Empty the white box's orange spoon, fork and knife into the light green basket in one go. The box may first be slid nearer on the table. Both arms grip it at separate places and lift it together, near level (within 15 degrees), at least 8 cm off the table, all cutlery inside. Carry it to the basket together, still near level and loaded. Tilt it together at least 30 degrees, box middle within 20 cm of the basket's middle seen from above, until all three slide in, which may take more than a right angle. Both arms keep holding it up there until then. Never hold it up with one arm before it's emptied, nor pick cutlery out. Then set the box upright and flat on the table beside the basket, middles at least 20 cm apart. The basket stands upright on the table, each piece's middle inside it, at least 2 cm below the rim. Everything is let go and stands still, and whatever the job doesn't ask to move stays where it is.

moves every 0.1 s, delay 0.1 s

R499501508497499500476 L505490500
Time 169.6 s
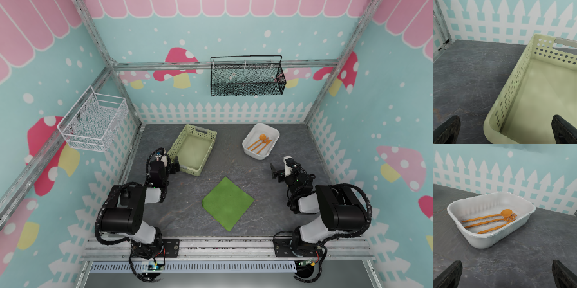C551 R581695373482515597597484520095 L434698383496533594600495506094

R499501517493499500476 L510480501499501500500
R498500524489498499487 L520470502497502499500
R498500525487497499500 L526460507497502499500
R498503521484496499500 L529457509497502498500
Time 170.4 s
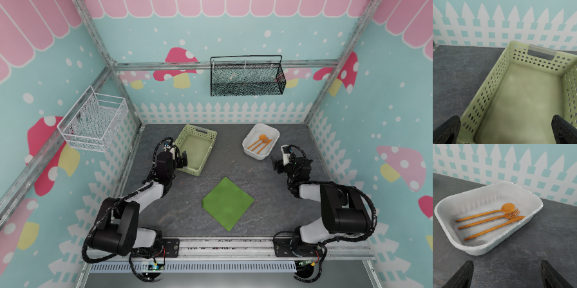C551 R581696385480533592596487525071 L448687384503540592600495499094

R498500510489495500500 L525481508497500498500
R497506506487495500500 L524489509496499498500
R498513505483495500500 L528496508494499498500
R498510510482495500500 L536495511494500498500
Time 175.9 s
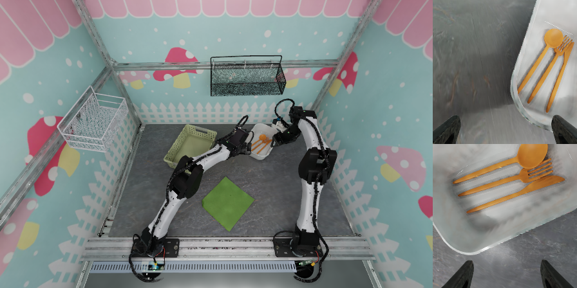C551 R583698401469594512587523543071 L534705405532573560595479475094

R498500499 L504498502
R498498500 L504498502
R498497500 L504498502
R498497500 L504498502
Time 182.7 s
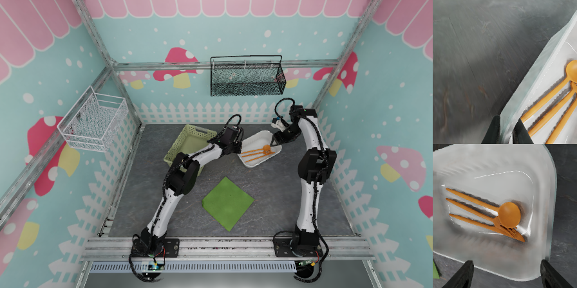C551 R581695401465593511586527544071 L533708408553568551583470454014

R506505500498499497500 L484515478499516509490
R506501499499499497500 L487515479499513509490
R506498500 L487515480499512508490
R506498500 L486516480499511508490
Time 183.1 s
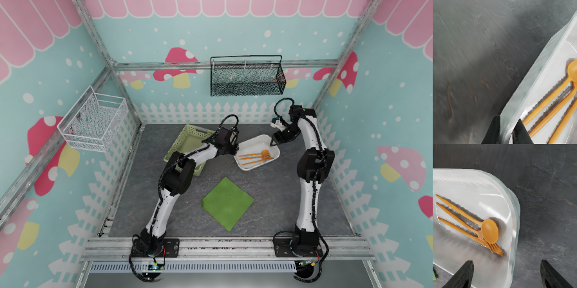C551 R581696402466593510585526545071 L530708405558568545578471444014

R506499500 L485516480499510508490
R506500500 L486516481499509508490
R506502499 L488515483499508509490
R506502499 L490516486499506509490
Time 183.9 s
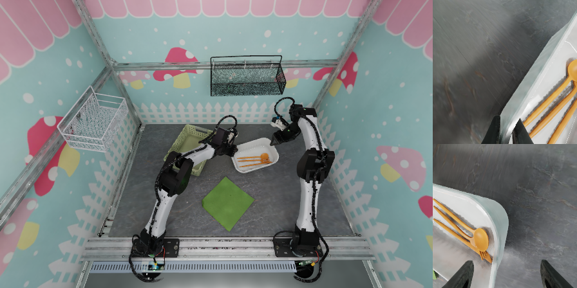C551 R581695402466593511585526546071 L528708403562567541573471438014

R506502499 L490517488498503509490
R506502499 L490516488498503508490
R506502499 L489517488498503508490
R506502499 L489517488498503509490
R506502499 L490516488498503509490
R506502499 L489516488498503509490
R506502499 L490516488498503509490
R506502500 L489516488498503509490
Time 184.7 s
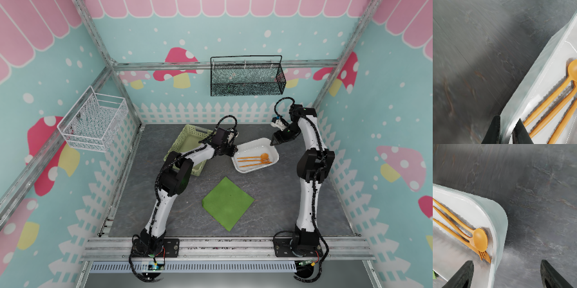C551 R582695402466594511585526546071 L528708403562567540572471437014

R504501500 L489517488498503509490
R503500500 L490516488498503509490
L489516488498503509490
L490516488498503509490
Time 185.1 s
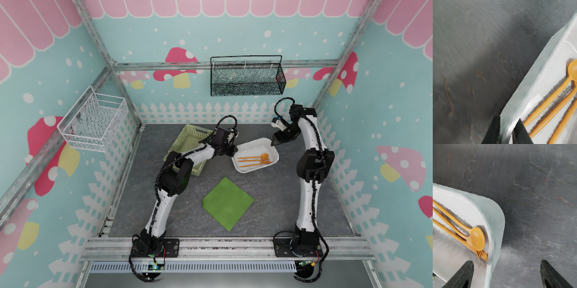C551 R583695401468594510586525545071 L528708403562567540572471437014

L490516488498503509490
L490516488498503509490
L490517488498503509490
L489516488498503509490
L490516489498502508490
L490517489498502508490
L490517490498502508490
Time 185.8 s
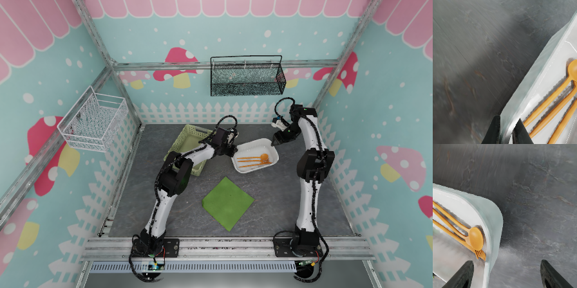C551 R583695401468594510586524545071 L528707402562568540572472437014

L491517490498502508490
L491517490498502507490
R500502495501503501500 L495518496492501508490
R501505490502507501500 L499520501485501509490
R501505485503511501500 L501520504484501509490
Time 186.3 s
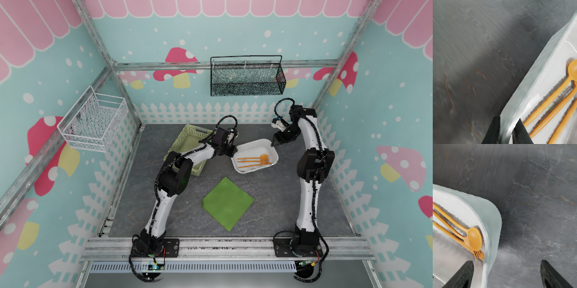C551 R583698400468594507586526544071 L528708402560570538572472437014

R501491492510513501500 L501518504486500506490
R502481501514513500500 L499515500488499504490
R502481505514511500500 L498512500490499503490
R501484507512508500500 L499509500492499502490
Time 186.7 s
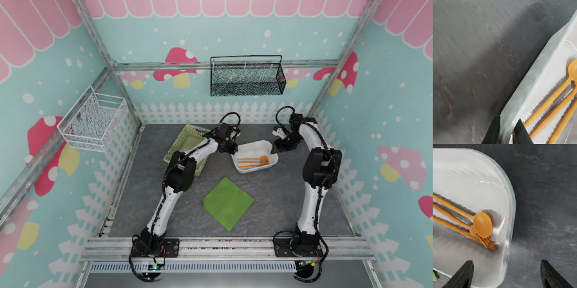C551 R583702393468594509590527535071 L529711404556577530574470440014

R501490504509508501500 L499507499495499501490
R501491501508508501500 L499505499496499500490
R501490499508508501500 L500504499
R501487499508508501500 L500504499
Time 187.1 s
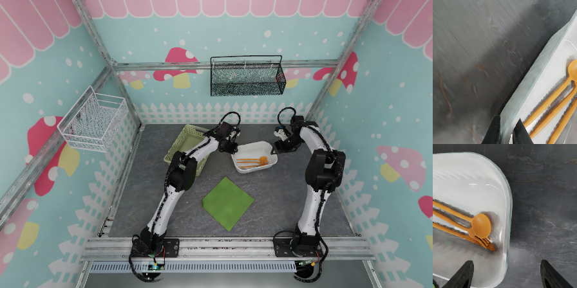C551 R583704392469594514592526530071 L528712404555579527574469441014

R500485501509507500500 L501504500
R500485503508505500500 L501504500
R500486504507504500500 L501504500
R500486505506503500500 L501504500
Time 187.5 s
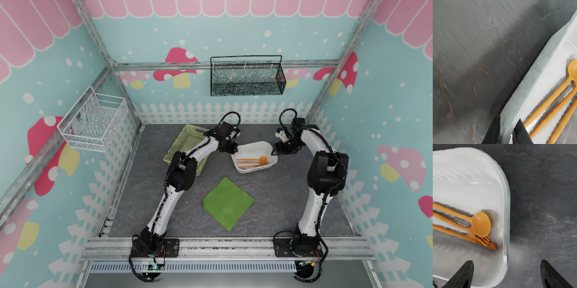C551 R583704390469593518593526526071 L528712404555579527574469441014

R500487503505502500500 L501504500
R500487502505502500500 L501504499
R500487502505502500500 L500504499
R500487502505502500500 L500504499
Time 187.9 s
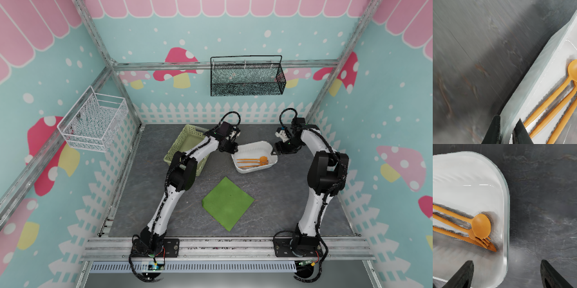C551 R583704391469593519593525526071 L529712404555579526574468441013

R500487502505502500500 L500504499
R500487502505502500500 L500503499
R500487502505501500500 L500504499
R500487501505501500500 L500504499
R500487501505501500500 L500504499
R500487501505502500500 L500504499
R500487501505502500500 L500504499
R500487502505502500500 L500504499
R500486502505501500500 L500504499
R500486502505501500500 L500504499
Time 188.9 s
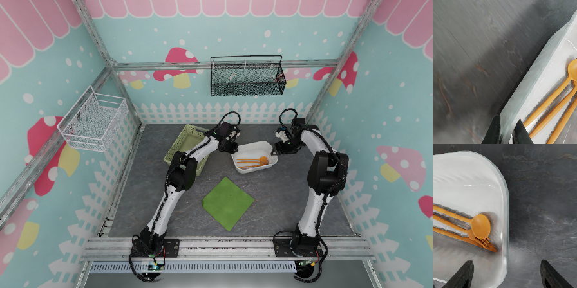C551 R583704391469593519593526525071 L529712404555579526574468441013

R500486502505501500500 L500503499
R500486502505502500500 L500503499
R500486502505502500500 L500504499
R500488502504501500500 L500504499
R500491502503501500500 L500504499
R499492501503501500500 L500504499
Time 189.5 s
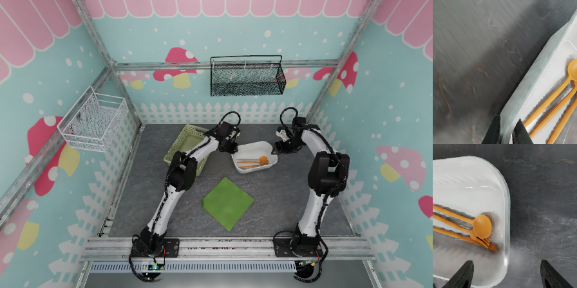C551 R583702391469593521593525526071 L529712404555579526574468441013

R499492501503501500500 L500504499
R500493501503501500500 L500504499
R497501504503501500500 L500504499
R494510506503501500500 L500503499
R494509506 L500503499
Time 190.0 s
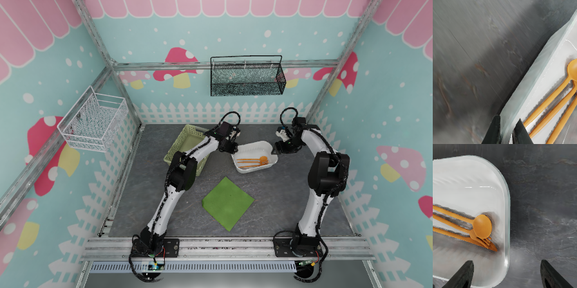C551 R583703391470593521593525526071 L529712404555579526574468442013

R493513506 L500503499
R493514508 L500503499
R491517507 L500503499
R490518507 L500503499
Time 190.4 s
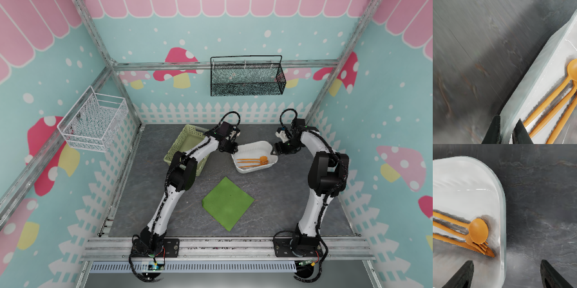C551 R583705392470592524594524525071 L529712404555579526575467442013

R491517505 L500503499
R492518504 L500503499
R492518503 L500503499
R492519504 L500503499
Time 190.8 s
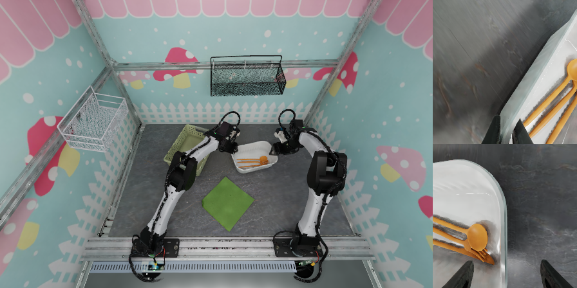C551 R582707394470592525594524525071 L529712404555579526575467442013

R491520503 L499503499
R491519503 L500503499
R492515502 L499503499
R493512501 L499503499
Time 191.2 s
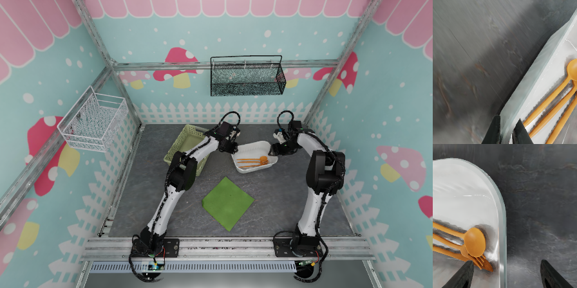C551 R582710395470592525594524525071 L529712404555579526575467442013

R494510501 L499503499
R494511500 L500503499
R494510500 L500503499
R494510500 L500503499
R494510500 L499503500
R494510500 L499503500
R494510500 L500503499
R494510500 L500503499
R494510500 L499503500
R494510499 L500503499
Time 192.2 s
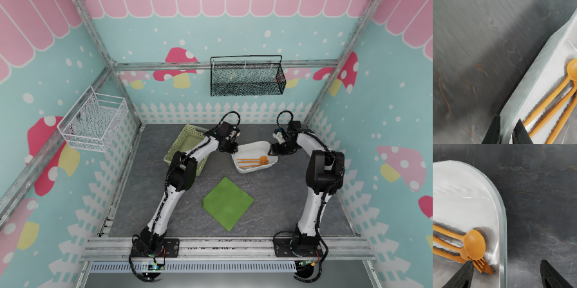C551 R581711395470592525594524525071 L529712404555579526575467442013

R497507499 L499503500
R499503500 L499503499
L499503500
L499503500
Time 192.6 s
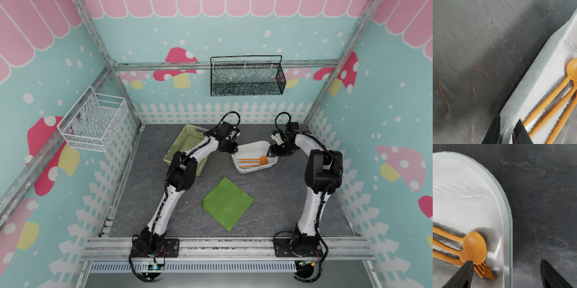C551 R580713395470592524594524525071 L529712404555579526575467442013

L499503499
L499503500
L499503500
L499503500
L499503500
L499503500
L499503500
L499503500
R500500500500500500460 L499503500
R500500500500500500460 L499503500
R500500500500500500460 L499503500
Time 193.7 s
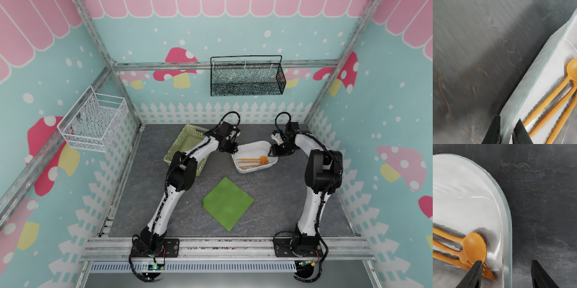C551 R580713395470592524594524525042 L529712404555579526574467442013

R500500500500500500469 L499503500
R500500500500500500478 L499503500
R500500500500499500495 L499503500
R500500499500498500495 L499503500
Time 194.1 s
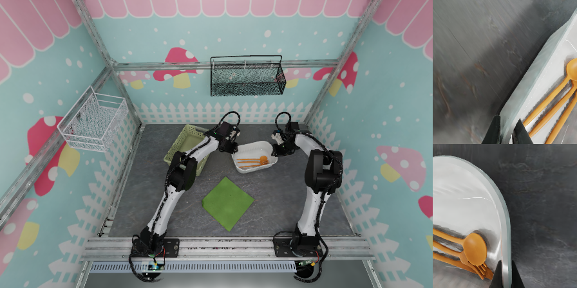C551 R580713395470592524594524523006 L529712404555579526574467442013

R500500499500498500495 L499503500
R500494499 L499496499
R499487499 L499490499
R496475497 L496478497
R494463495 L493465495
R486449491503499500495 L485449492503500501490
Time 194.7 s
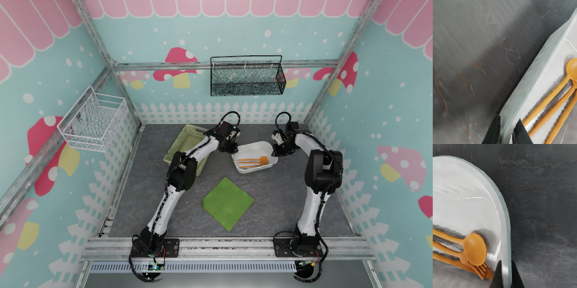C551 R580712394470593522594525522006 L529712403556580523574465443013

R477437487505500501495 L477435489506501501490
R467429481508501501495 L467426484509502502490
R473437486509501501495 L473433489510502501490
R470441482509501501495 L471437487510503501490
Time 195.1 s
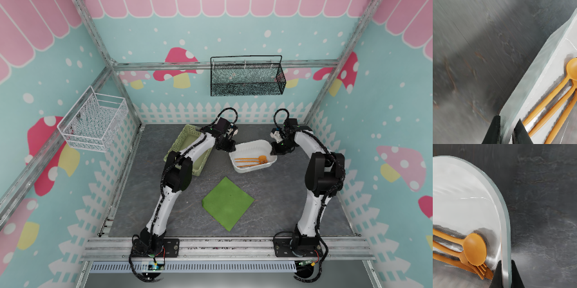C551 R574702390471593522594525522006 L523702400555580522574465442013

R469454480507502501495 L470449486509503501490
R463460475505503502495 L465455483507503502490
R464460479506503502495 L466455486508503502490
R464459482507503502495 L465454489509504501490
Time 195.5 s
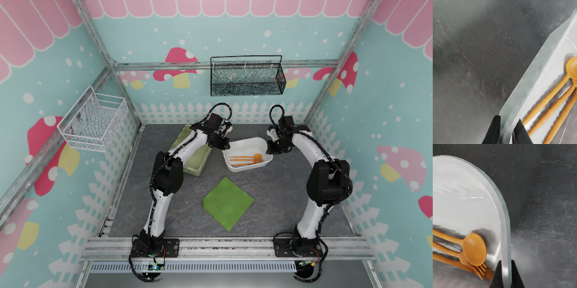C551 R565693385472592525595524520006 L514692396556580522572466439013

R462460483507503501495 L463456490509504500490
R463465483506503501495 L465460490508504500490
R461466485506503501495 L463462492508504500490
R459467487505503501495 L462462494508504500490
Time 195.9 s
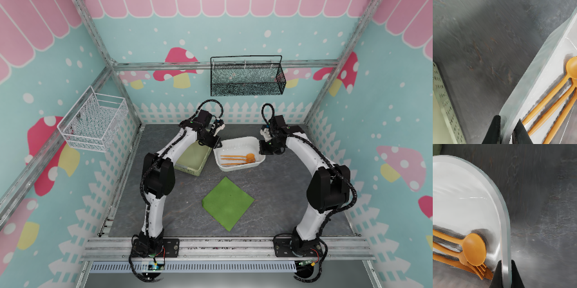C551 R554687381473592528596523517006 L504686393556580521570468436013

R462468489505503501495 L464464495507503500490
R459467493506503501495 L461463498508503499490
R457469497506502501495 L459464501508502499490
R459472500505502501495 L460466503508502500490
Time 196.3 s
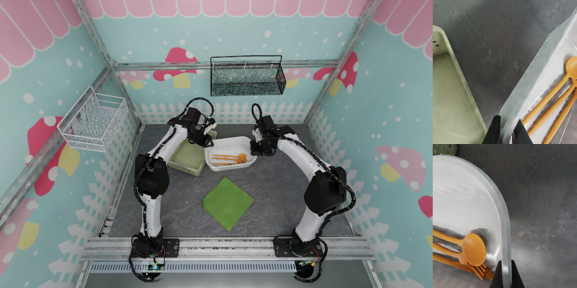C551 R543684378475592530597522512006 L493683393558580518566467433013

R456476507505501502495 L458468509508501500490
R457478510505501503495 L459470512507501501490
R461481511504501502495 L463474514507501501490
R474486506 L476481510505501500490
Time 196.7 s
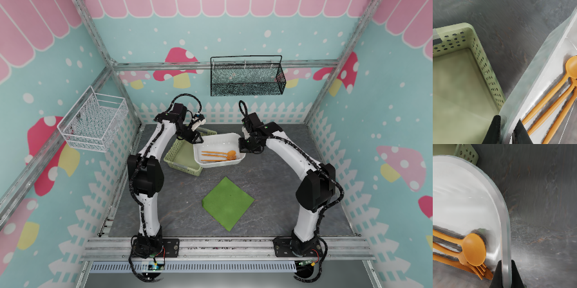C551 R529680380475591533597522512006 L479678396558579519566469431013

R481489504 L482485508504501499490
R484489504 L486485508504501499490
R483487507 L485482510505500499490
R483487507 L485482510506500499490
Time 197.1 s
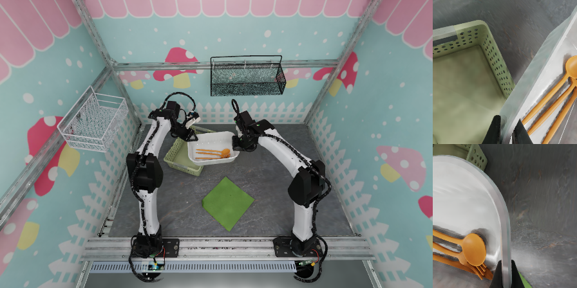C551 R523680383475591532597522511006 L473679399558580518565469431013

R486487505 L488482508506500499490
R488487504 L491481507506500499490
R489487504 L492481507506500499490
R489487504 L492481508506500499490
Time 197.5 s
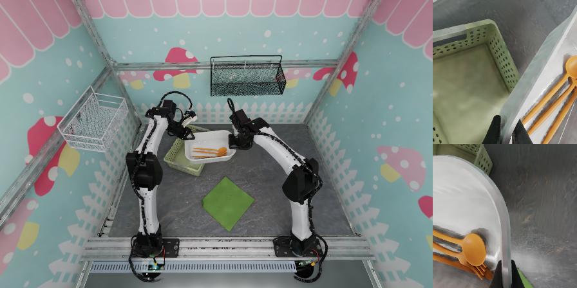C551 R519680385475591532597522511006 L469679401558580518565469431013

R489487505 L492482508506500499490
R491488503 L494482507506500499490
R493488501 L496482505506500499490
R495488500 L498481503506500499490
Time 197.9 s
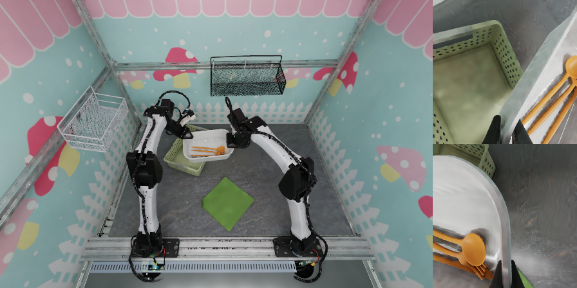C551 R517680386475591532597522511006 L467679403558580518565469431013

R496487500503500501495 L499481503506500499490
R496487500503500501495 L499481503506500499490
R496487500503500501495 L499481503506500499490
R496487500503500501495 L499481503506500499490
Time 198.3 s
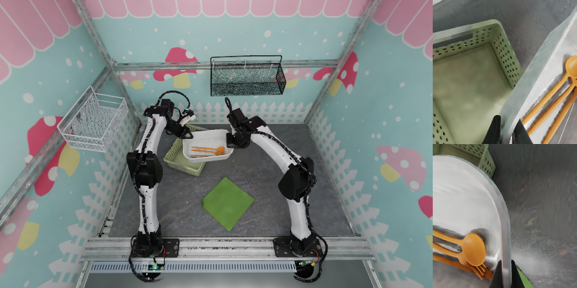C551 R517680386476592532597522511006 L467679402558580517565468430013

R496487501503500501495 L499481503506500499490
R496487501503500501495 L499481503507500499490
R496487501503500501495 L499481503507500499490
R496488501503500501495 L499481503507500499490
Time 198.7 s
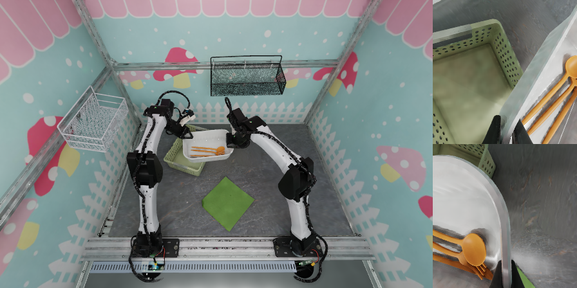C551 R517680386476592532597522510006 L467679402558580517564468430013

R496488501503500501495 L499481503507500499490
R496488501504500501495 L499481503507500499490
R496488501503500501495 L499481503507500499490
R496488501503500501495 L499482503506500499490
R496488501503500501495 L499482503506499499490
R497488501503500501495 L499482503506499499490
R497488500503500502495 L500482503506500499490
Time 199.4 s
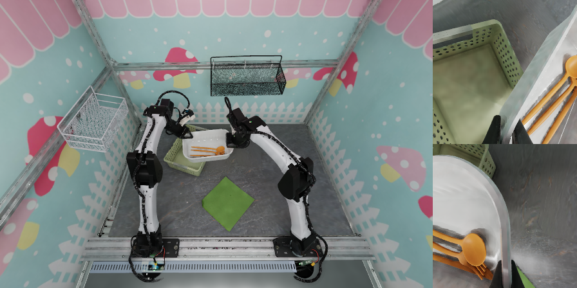C551 R517680386476592532597522511006 L467679403558579517564468430013

R497490500503500502495 L499483502506499500490
R496490500503500502495 L499483502505499500490
R497490500503500502495 L499483502505499500490
R497490500502500502495 L499483502505499500490
R496490500502500502495 L499483502505499500490
R497490500502500502495 L499483502505499500490
R497490500502500502495 L499484502505499500490
R497491499 L499486501505499500490
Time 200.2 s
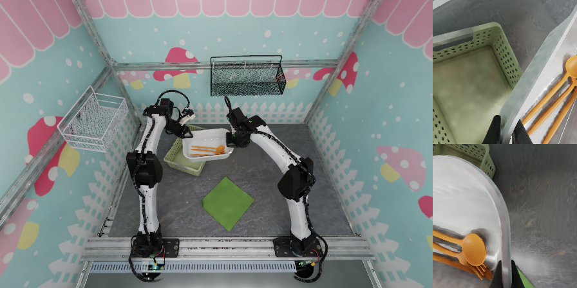C551 R517679387476591533597521511006 L467678403558579518564469430013

R497493498 L500487501504500500490
R498494498 L501489501503500499490
R500494497 L503491501
R500495496 L503492500
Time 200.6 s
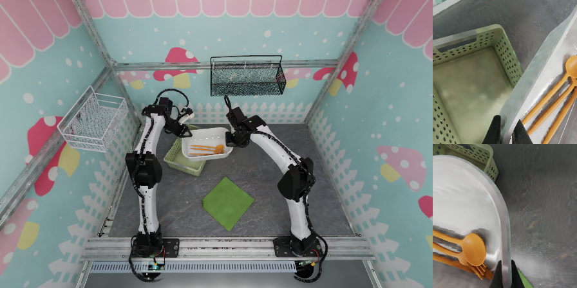C551 R516678387475590535597522512006 L466677403557579520565471430013

R500495496 L503493500
R500495496 L503493500
R494494504503498501495 L496490504505499499490
R489492512507497501495 L488488508508497500490
R479492524512494502495 L478484515512495501490
R472493532515493502495 L470483519515493502490
R472495533515492502495 L471486521515493502490
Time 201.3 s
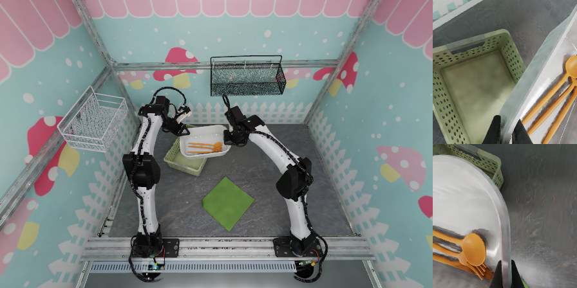C551 R512677391473588540596522516006 L462673405556578527568476430013

R472495534516492503495 L471486521517492502490
R472494536518492503495 L472483521519492502490
R475492533517492503495 L475483520518493502490
R473489535519492504495 L473477521521493504490
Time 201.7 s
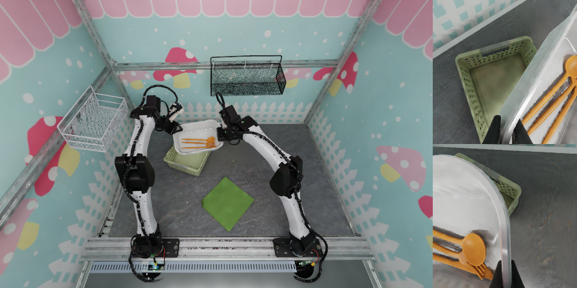C551 R503677401466580549594523527006 L452671410550576542574488433013

R472488537521492505495 L473475522522493504490
R476490530518493504495 L478479518519494503490
R474488532521493505495 L476476517522493505490
R472487534523492506495 L475473517524493506490
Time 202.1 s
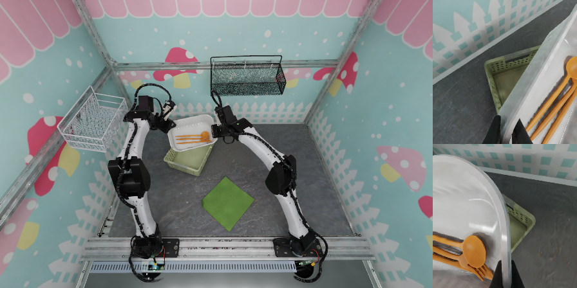C551 R496676409459570558590522537006 L445666414544570557578501438013

R469486535526491508495 L473470515527492508490
R468485536528491510495 L474467515529492510490
R471485533528491511495 L478468512530492511490
R473483531529491511495 L480466510531493511490
